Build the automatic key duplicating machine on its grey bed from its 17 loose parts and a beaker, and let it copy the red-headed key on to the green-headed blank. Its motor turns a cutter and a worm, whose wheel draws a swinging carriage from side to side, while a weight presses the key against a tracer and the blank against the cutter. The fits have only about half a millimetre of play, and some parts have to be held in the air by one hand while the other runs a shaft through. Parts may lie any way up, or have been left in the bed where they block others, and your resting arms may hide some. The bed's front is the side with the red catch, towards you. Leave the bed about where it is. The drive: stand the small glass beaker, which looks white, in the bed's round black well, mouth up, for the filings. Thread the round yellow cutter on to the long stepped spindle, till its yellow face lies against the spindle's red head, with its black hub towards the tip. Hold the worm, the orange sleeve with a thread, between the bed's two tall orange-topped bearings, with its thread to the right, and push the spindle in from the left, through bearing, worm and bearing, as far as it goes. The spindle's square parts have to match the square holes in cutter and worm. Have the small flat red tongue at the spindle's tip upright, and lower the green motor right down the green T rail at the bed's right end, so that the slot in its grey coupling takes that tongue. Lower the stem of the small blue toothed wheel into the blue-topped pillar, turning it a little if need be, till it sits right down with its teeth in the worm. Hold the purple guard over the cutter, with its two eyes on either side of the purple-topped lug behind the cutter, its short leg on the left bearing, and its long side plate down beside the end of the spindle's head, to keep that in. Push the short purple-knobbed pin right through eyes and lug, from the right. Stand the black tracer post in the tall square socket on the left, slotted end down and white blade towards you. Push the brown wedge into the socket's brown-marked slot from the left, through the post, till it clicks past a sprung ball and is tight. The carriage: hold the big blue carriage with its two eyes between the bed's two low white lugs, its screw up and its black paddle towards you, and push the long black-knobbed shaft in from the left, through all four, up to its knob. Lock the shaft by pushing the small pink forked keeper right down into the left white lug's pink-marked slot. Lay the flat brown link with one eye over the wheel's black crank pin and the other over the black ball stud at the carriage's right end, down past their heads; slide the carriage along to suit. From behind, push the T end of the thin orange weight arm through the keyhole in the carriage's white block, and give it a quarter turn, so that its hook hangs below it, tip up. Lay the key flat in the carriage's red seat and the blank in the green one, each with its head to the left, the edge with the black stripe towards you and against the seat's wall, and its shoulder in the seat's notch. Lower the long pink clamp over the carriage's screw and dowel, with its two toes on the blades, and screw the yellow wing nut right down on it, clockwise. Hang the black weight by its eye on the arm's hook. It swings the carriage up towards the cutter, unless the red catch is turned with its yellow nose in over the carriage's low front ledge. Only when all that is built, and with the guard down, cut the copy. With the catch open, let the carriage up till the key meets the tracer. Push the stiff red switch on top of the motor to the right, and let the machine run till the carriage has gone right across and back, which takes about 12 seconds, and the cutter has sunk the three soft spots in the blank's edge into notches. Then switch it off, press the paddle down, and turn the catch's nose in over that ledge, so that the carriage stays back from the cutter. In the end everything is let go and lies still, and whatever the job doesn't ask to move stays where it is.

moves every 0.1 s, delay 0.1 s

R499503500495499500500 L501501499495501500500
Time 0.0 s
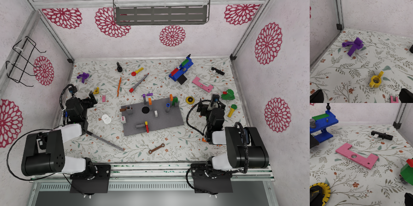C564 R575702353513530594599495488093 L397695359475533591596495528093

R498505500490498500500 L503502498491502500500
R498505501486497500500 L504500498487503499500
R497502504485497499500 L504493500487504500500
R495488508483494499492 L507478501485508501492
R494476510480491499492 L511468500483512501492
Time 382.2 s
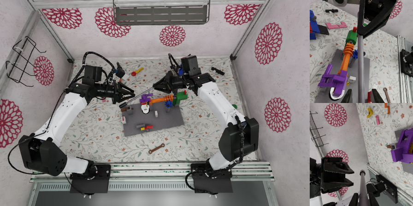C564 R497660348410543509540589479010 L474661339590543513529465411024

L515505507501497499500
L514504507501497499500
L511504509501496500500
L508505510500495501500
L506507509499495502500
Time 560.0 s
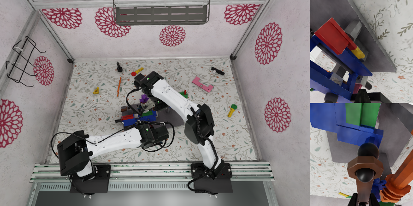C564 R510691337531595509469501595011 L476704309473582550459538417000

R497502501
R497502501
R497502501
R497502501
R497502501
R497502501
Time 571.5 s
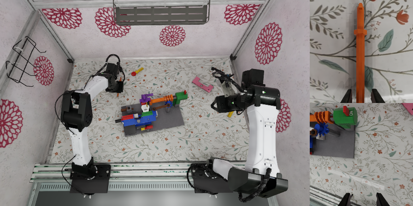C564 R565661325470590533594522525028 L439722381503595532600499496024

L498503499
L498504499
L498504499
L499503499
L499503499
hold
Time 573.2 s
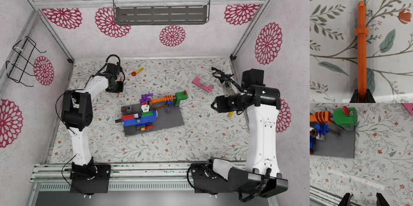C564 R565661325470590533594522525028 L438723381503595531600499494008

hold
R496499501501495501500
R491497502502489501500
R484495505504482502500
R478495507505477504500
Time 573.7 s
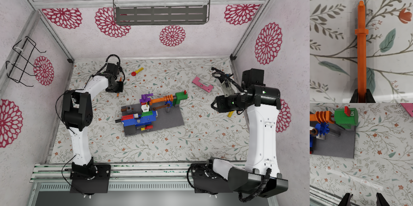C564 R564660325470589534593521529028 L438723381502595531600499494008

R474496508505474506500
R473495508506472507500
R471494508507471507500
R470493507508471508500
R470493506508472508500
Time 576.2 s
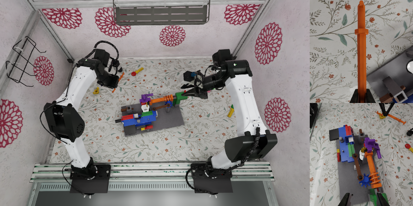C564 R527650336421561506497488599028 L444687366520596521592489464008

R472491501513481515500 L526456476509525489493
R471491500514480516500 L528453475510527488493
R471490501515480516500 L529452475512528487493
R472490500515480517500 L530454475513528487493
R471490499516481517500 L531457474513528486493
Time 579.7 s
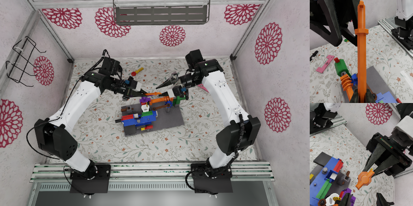C564 R501645333408532480463437568028 L490656335592536486477524406008

L505491491501504495492
L505490491501504495492
L505490491501504495492
L504491492501503495492
L502493494501502496492
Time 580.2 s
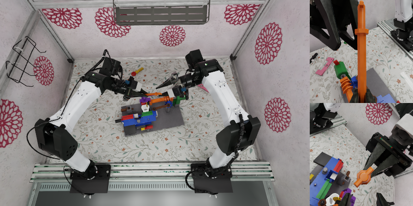C564 R501645333408532480463437568028 L491655334593534485476524406008

L500494496
L500492497
L500493498
L500497499
hold
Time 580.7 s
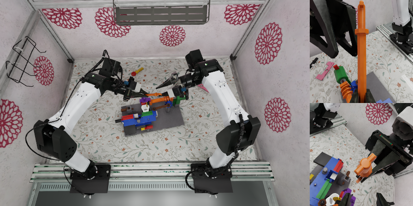C564 R501645333408532480463437568028 L491653332594531484475526407008

L500502501
L500503501
L500503501
L500502501
L500502501
L500502501
L500502501
L500502501
L500502501
R491500501501501501500 L500502501
R484499501501502501500 L500502501
R483500500 L500502501
R485498496 L500502501
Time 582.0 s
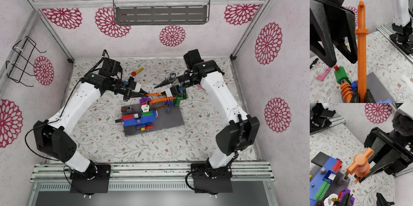C564 R499647334408533480463438569028 L491653332594531484475526407008

R489495494503501502500 L500502501
R493494493503501502500 L500502501
R492495493503501502500 L500502501
R492495494503501502500 L500502501
R493496494503500501500 L500502501
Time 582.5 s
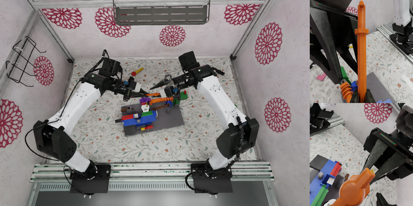C564 R495648333407532481464439571028 L491653332594531484475526407008

R493496493503500501500 L500502501
R494497492503499501500
R494498490503499501500
R495497491503499501500
R498496492503500501500
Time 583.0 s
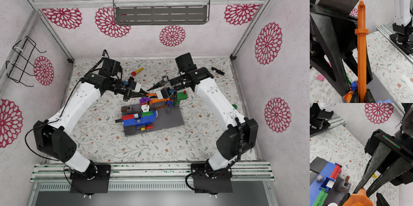C564 R492649332408532480463440571028 L491653332594531484475526407008

R500494493503500502500
R501494494503500502500
R500493494504499502500
R500493494504499502500
R500494494503499501500
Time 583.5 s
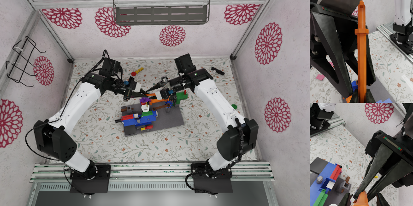C564 R491649331407532480464439571028 L491653332594531484475526407008

R500496495
R500499498
hold
R500502500
R500502500
R500502500
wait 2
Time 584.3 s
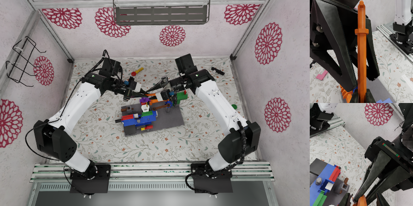C564 R491647330407532481464437569028 L491654333594531484475526407008

hold
hold
hold
R500502501499500500472
R500501501499500500472
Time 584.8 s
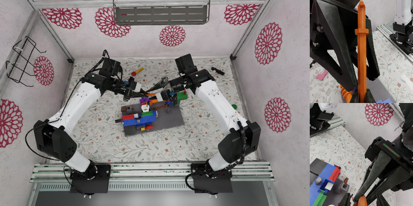C564 R491648330407532481464437569019 L491654333594531484475526407008

R500501501500500500490
R500501501500500500493
R500501501500500500493
R500501501500500500493
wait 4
L500500499500500500516
L500500499500500500516
L500500499500500500513
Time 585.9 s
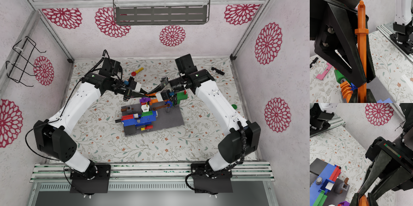C564 R491648330407532480464437568008 L491654333594531484475526406016

hold
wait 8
L489498498500501500500
L479497496499502501500
L468493497497501502500
L462488501496500502500
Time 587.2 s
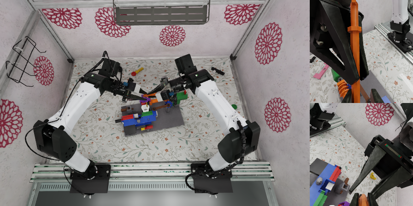C564 R491648330407532480463437569008 L489654331593533483474525407023

L458492506492495505500
L459497508488491508500
L461502505485487511500
L463505503484485513500
L465507500483484515500
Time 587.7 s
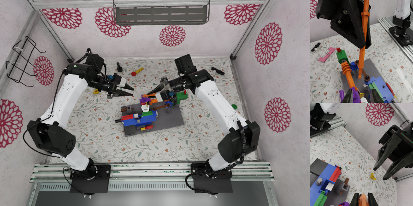C564 R491648329407532480463437569009 L473652335591539490482516403023

L466504497484482515500
L466501494485481514500
L466500493485480514500
R494503514502507500492 L468503493485480513500
R488507528504514500492 L470506494484481512500
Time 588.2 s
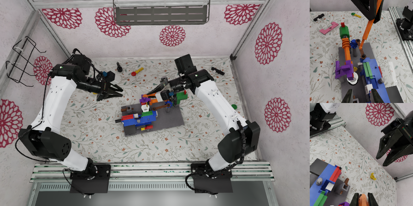C564 R491648330407532480464437569009 L462653335584553501503498400023

R487507531504516500492 L475506495486484509500
R485505528504518502492 L474506495487483509500
R484504523503519504492 L472506493487481510500
R487505516501518505492 L469505492486479510500
R489499512501517507492 L468504491487477510500
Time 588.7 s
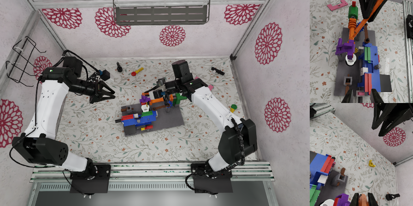C564 R487660338406535495474441577009 L452656334576564509524485404023

R493486511504514508492 L468505491487476510500
R495477509506511508492 L468507491486476510500
R496472509507508508492 L468506492487475510500
R496474507507507507492 L468507492487475509500
R497478504506506506492 L468507490488474509500
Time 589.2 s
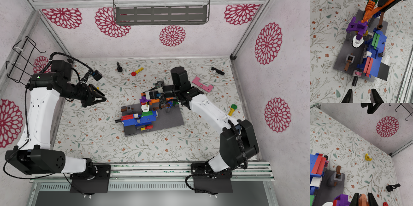C564 R485664341405531507487443581009 L442657331564574519552477418023

R497480502505506506492 L468506490489474508500
R498479502505506506492 L468505490490473508500
R498478502506506507492 L468505491490473508500
R498477502506506507492 L468505491491473507500
R498477502506506507492 L468505491492472507500
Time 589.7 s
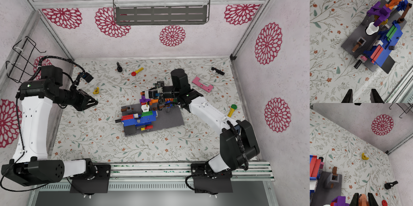C564 R484664342405529512493444583009 L432659328550582527576474440023

R498476502506506507492 L469505490493473506500
R499475502506505508492 L470503491494474506500
R499475501506505508492 L474502494496478505500
R499475501506505508492 L478502495497482505500
R499474501506506508492 L483502496498486504500
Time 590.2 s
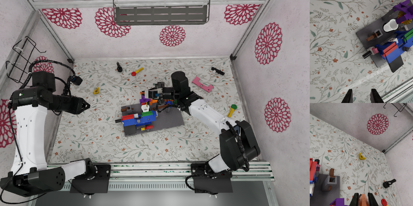C564 R484665342405526516499445584009 L423661324536587533591475467023

R499473500506506509492 L485500498499488503500
R499470502506506510492 L488499500500491503500
R500466503507507512492 L491499501501494502500
R501460502506510517492 L493499501501496502500
R503455500504513522492 L493499502501497502500
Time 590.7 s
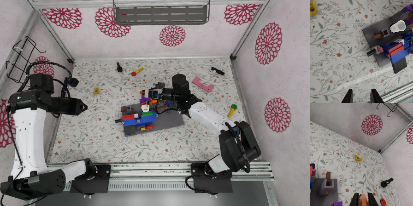C564 R483664343405520522508447584009 L420661322531589534594476476023

R506452494503513527492 L493498502501497502500
R508448491502512530492 L494498502501497502500
R513446487502511532492 L495498502
R515442485502510533492 L496498502
R517442483503508532492 L498498502
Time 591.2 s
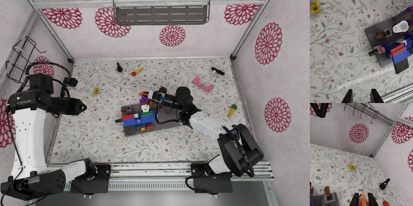C564 R485661339406502533529458586009 L419662322529589534595477478023

R518444483504506530492 L499498501
R518449484505505526492 L500498501
R514455488505504521492
R513459488506503518492
R512463488505503516492
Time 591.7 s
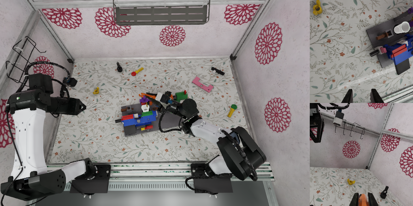C564 R489655335409483538542470586009 L418662322529589535595478479023

R513468487505503515492
R512469488505502514492
R512470488505502513492
R512471488504502513492
R511473490505502511492
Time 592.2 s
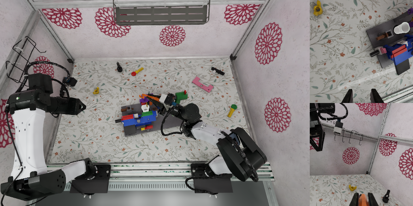C564 R491653332411477539544476587009 L418661323529589535595478479023

R509472492506503510492
R508473494506503509492
R508474495506503508492
R507475495506503508492
R507475495506503507492
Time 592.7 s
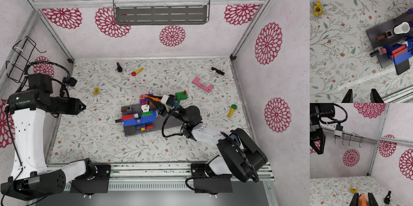C564 R491652331412474540545478587009 L418661323529589535595478479023

R506478495506502506492
R504486497504501504492
R502495500
hold
R500503502
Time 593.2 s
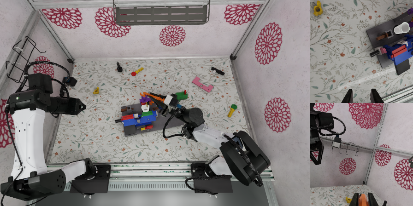C564 R493645329415466539548476584009 L418661323529589535595478479023

R499503502
R499504502
R499504502
R499503502
R499503502
R499503501
R499503501
R499503501
R499503501 L505499506501496496500
R499503501 L509497511502491493500
L516496517503485488500
L523496520503482484500
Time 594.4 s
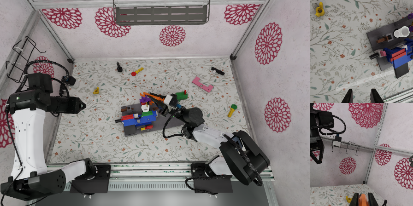C564 R493646330414467540548477584009 L419660325528588538596476484023

L528496519502481480500
L530496519501481477500
L531496519500481475506
L533495518500482474506
L535493516499483474507
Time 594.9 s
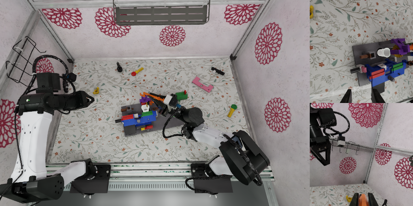C564 R493646330414467540548477585009 L428659331537580547590456504026

L536491515499484474500
L536490513497486473505
L535491512496486472500
L536490510495488472505
L537490508494489472500
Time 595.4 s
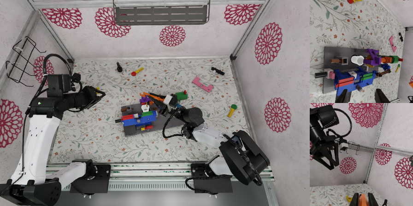C564 R493646330414467539548477585009 L441657335549569553571433522034

L538488506493490472505
L537487504493491471500
L537487502491493471500
L537487500491494472500
L538486498490495472500
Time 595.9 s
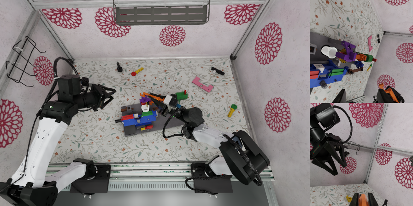C564 R493646330414467539548477585009 L454654336563557553543418537039

L539486496489496472500
L538485494488497473500
L537484494488498474500
L527487496491499480500
L523490496493500483500
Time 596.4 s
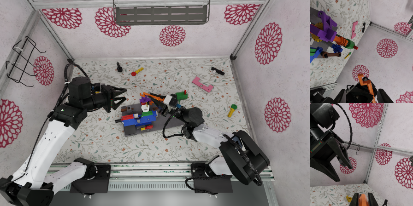C564 R493646330414467539548477585009 L468651334575544549516416552039

L521493496494501486500
L522495494495502487500
L519496495496502490500
L515498497497502492500
L513501498498502495500
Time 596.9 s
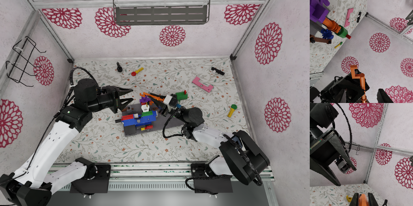C564 R493646330414467539548477585009 L475649332581537546503419559039

L512505498499502496500
L512508498499502497500
L512509499498502498500
L511508501
L508507502
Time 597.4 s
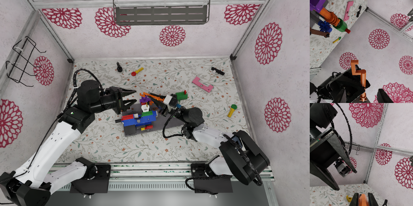C564 R493646330414467539548477585009 L479649331583535543501421561039

L505506503
L503505503
L503505503
L502506503
L502506503
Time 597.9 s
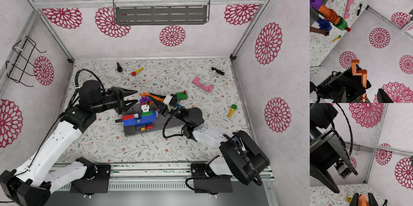C564 R493646330414467539548477585009 L480649331584534542501421561039

L501504502
hold
hold
hold
hold
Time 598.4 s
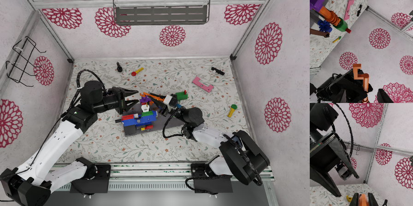C564 R493646330414467539548477585009 L480650331584534543501421561039

hold
L507502504
L514503508501499499500
L514503508
L512501508
L509499508
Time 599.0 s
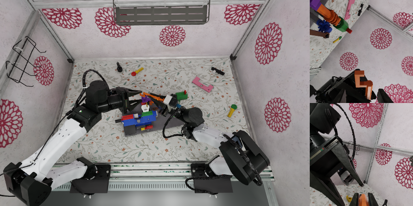C564 R493646330414467539548477585009 L484652332584534542501421561039

L507499506
L507501506
L506500506
L507499506
L507500505500500500500
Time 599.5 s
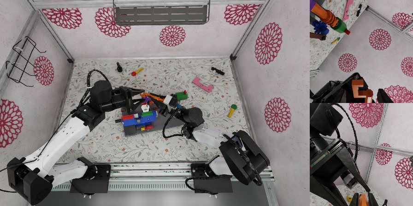C564 R493646330414467539548477585009 L487654334583534543501421561039

L507500505
L508498505
L506495504
L504492503
L502491502
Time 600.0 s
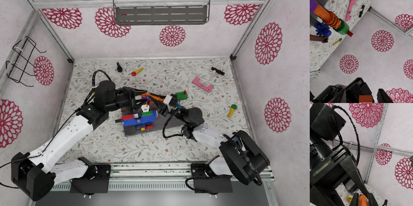C564 R493646330414467539548476585009 L489656335583536543502422562039

L501492503
L501492502
L501492502
L501492502
L501492502
L501494502
L500498501
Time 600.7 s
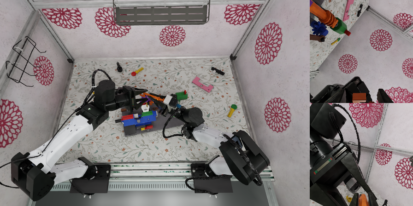C564 R493646330414467539548476585009 L490655336583534543501421561039

hold
L500501500499500500460
L500501500499500500460
L500501500499500500479
L500501500499500500479
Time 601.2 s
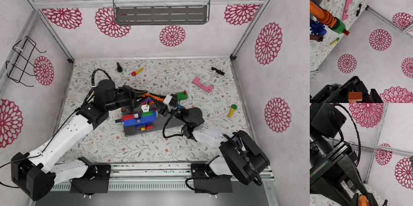C564 R493646330414467539548476585009 L490654336584534543501421561021

L500501500499500500479
hold
hold
hold
hold
R500500499500500500516
R500499500500500500516
R500500500500500500513
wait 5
L499498499
hold
L500498499
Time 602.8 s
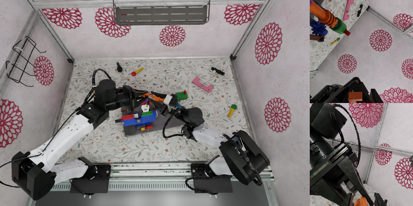C564 R493646330414467539548476585023 L490655336583535543500422562021

L500498499
R506501496 L500498499
R513503493501499500500 L500498499
R519506488 L500498499
R524509485 L500498499
R524509486 L500498499
R522510488498500500500 L500498499
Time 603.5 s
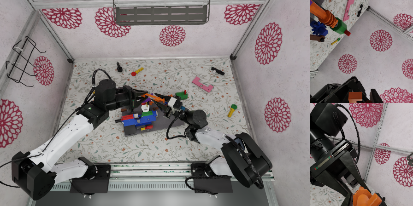C564 R498648328414467539548475584023 L490655336583535543501421562022

R515508492 L497491497498501503490
R508505493 L494484495495501505490
R504504495 L488473495497501508490
R503505496 L483471494498501511490
R503505497 L479479495499500513490
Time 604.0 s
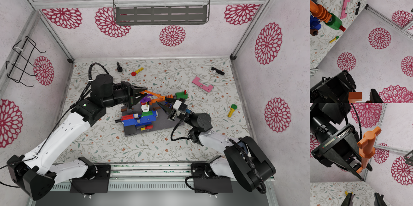C564 R502649326414467540549475584023 L489645335583536543504421561022

R504505497 L476488502500500518490
R503504498 L474497509502499522490
R502503499 L474511518501499526490
R500502499 L476527523500500529490
L478541525497501531490
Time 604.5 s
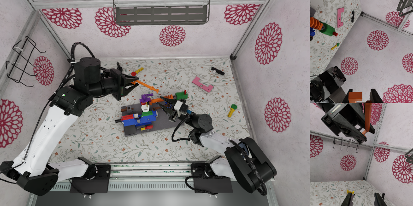C564 R503650325414467540548476584023 L481630338576545547517416552022

L479546524496502532490
L479547523496504532490
L479547522496505531490
L478549521496506531490
L478551520495507530490
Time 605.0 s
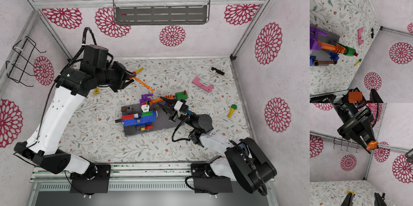C564 R503650325414467540548477584023 L477639347560566544546426549022

L478553518493509530490
L478554518492509529490
L478555516491511529490
L478557513490511529490
L477558511489512528490
